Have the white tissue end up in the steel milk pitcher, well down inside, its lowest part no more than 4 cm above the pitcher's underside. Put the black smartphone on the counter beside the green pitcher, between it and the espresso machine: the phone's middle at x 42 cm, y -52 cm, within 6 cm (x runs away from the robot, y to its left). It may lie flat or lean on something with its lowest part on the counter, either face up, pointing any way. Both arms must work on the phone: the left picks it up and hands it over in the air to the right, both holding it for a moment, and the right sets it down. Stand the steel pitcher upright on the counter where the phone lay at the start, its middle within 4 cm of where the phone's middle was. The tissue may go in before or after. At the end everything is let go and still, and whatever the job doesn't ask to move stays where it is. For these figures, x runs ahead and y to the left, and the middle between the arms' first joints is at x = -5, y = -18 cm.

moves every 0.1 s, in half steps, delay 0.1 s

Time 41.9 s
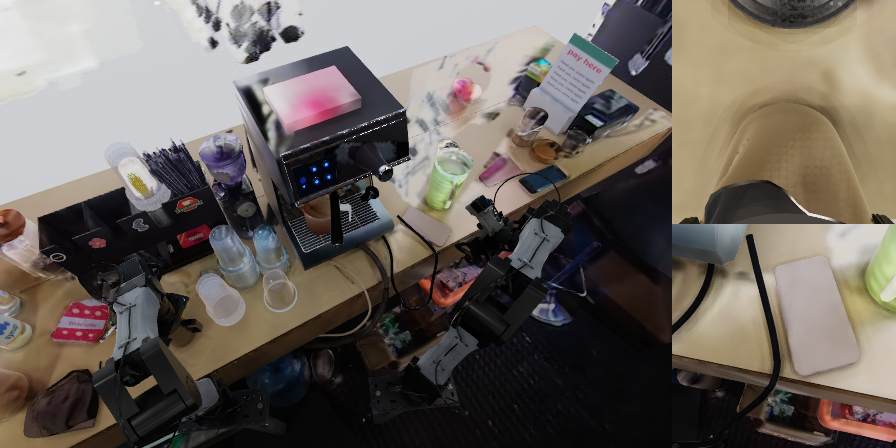C557 R584702369454572551575501566091 L392726317485599501518502598083

L499492504
L497492505
L497492503
L502478502
L504462501
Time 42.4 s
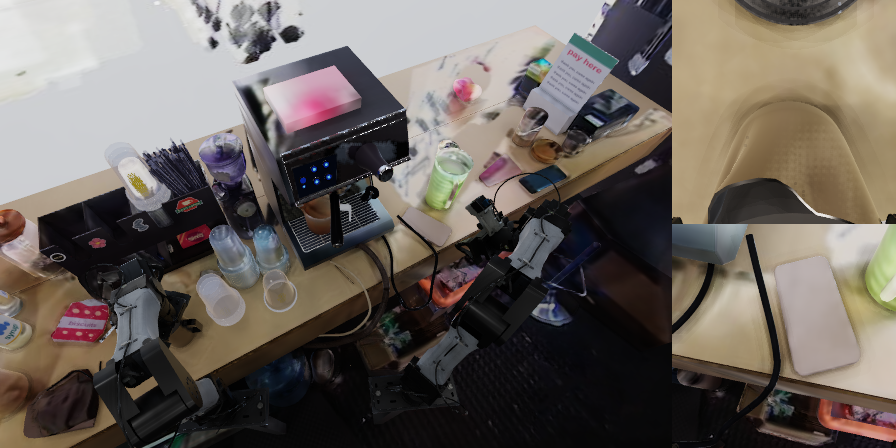C557 R584702369454572551575501566091 L392726317484599502518501598091

L504448501
L501436513
L493426521507506506500
L489422522509514506500
L468436534513538507491
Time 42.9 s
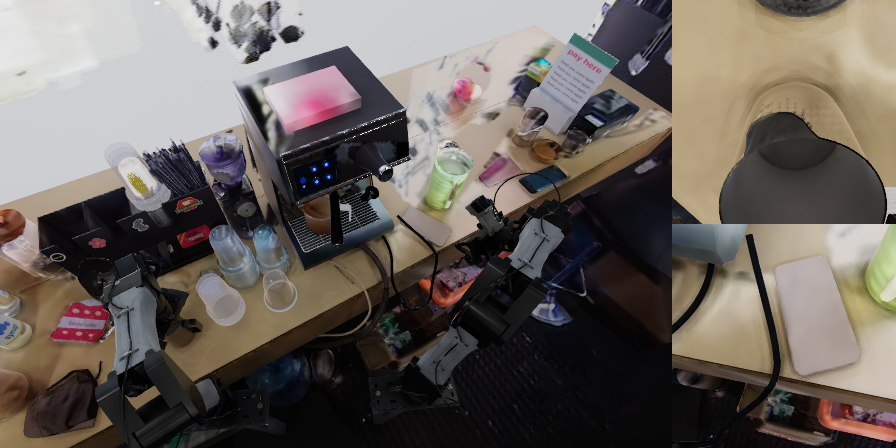C557 R584702369454572551575501566091 L393717316485599501519502598091

L450450543515560507491
L453470549515582505487
L460482561515598505491
L484496566513606505495
L500500569515608505500
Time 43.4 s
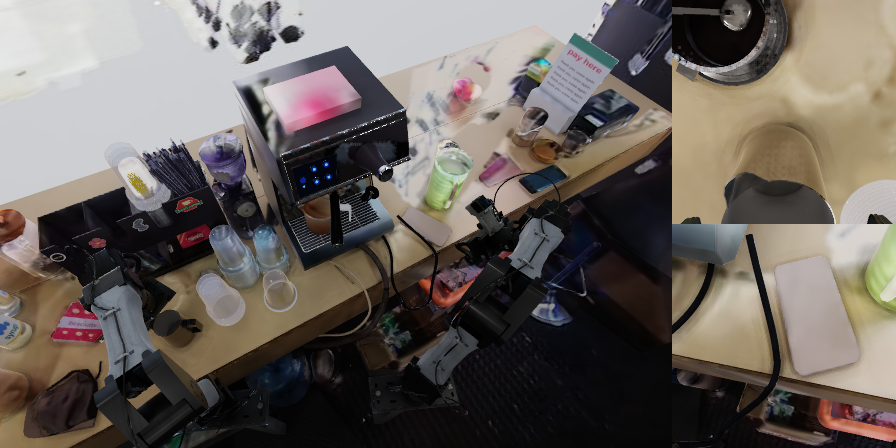C557 R584702369454572551575501566091 L385711323483597516554496584074

L512502568516602503500
L521506566516598503500
L527510565516594503500
L533512566516594503500
L541516566516596503500
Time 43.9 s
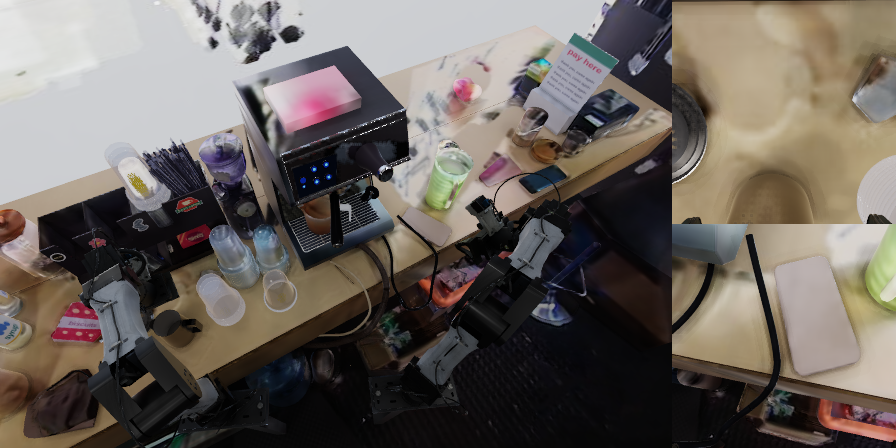C557 R584702369454572551575501566091 L387713334493595531592494540074

L546516571518600502500
L550514574520600502500
L549512576522600503500
L547504579523602505500
L544502581525602505500
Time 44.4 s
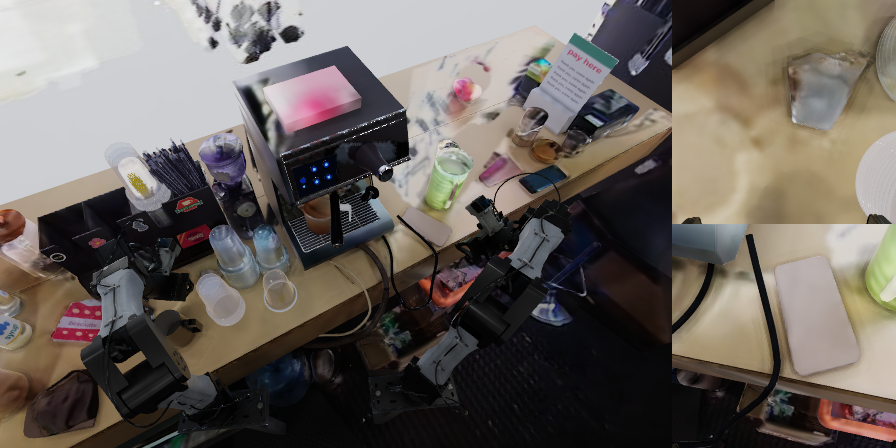C557 R584702369454572551575501566091 L394719344512593536598494483074

L534496562522574503500
L524494540516546499500
L515488526513524497500
L512486523509516496500
L510488522507510495500
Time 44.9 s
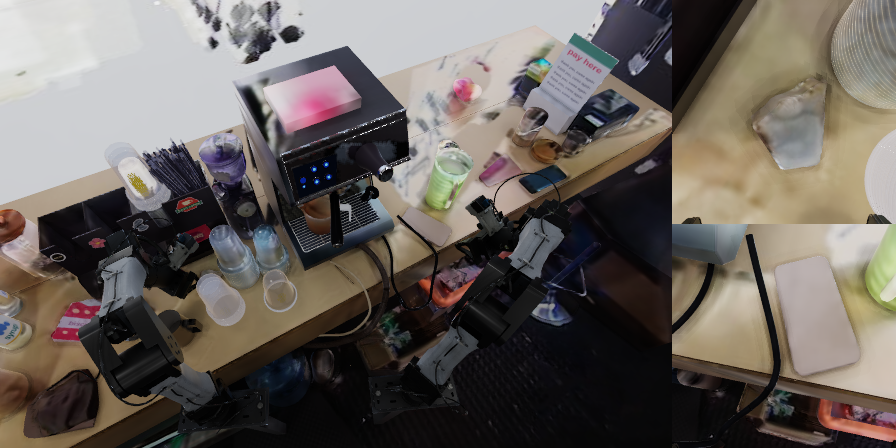C557 R584702369454572551575501566091 L398720350521590537587500450074

L510490521505508495500
L511494515503506495500
L509498508501504496500
L503498503
hold
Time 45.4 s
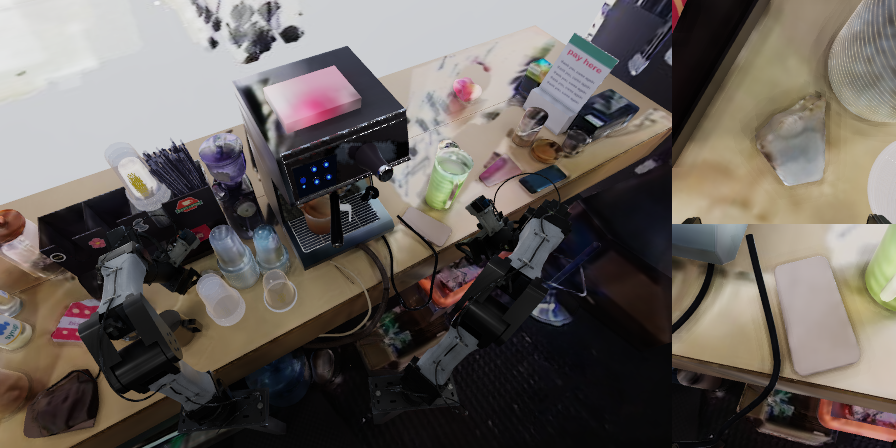C557 R584702369454572551575501566091 L399719353524589539585500447074

hold
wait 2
L505526515
L510552529
L511554525
L515564507495496497500
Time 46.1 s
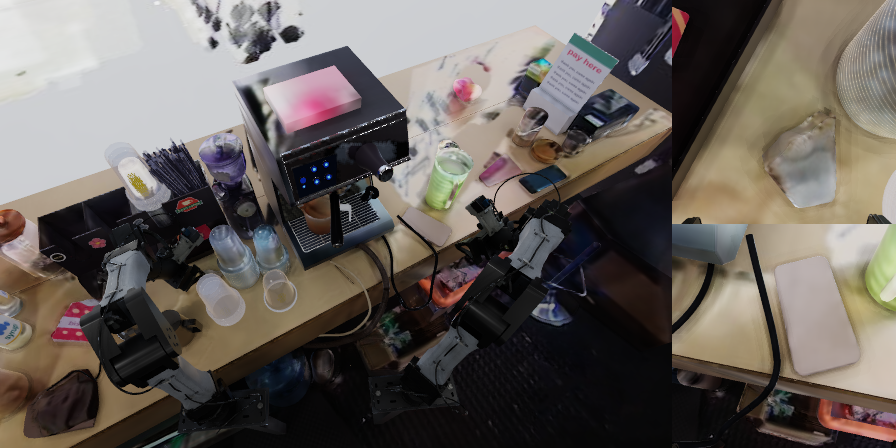C557 R584702369454572551575501566091 L400722357525588540583502445074

L515568499493496496500
L514560491491496496500
L516558483491494496500
L512550480495494497500
L511546478493494496500
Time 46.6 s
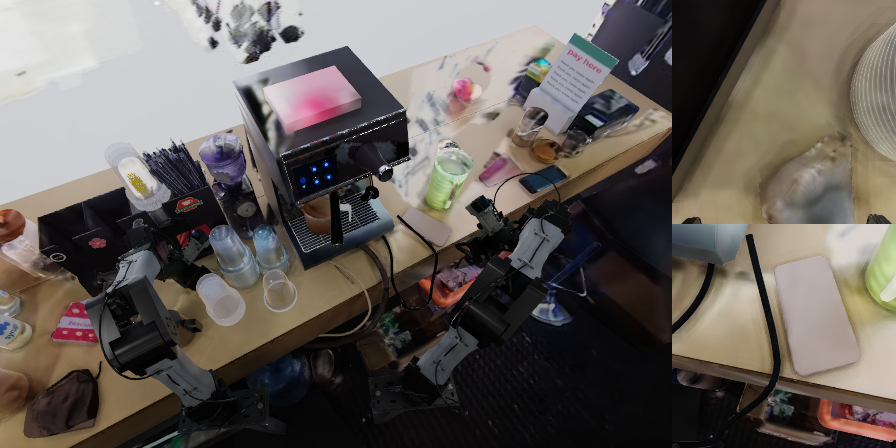C557 R584702369454572551575501566091 L401730361525588541583502444074

L511546476491494496500
L508542479493494496500
L508536481492494498500
L508534479492496498500
L506534481494496499500
